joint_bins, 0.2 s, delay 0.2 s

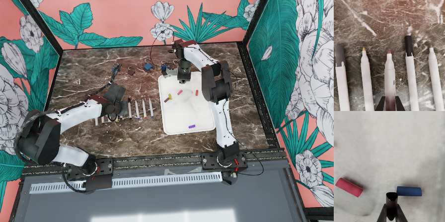R joints 20 133 114 -70 0 -62, 431 -157 39, 1 0 -100, 99 -15 1, 11. L joints -36 81 41 -26 -12 -32, 275 173 47, 43 -3 -90, 4 -100 5, 11. Camera -193 -45 888, 47 -1 -88, -6 -100 -2

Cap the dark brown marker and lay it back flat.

134 109 104 151 123 115 0 135 133 137 123 157 144 0
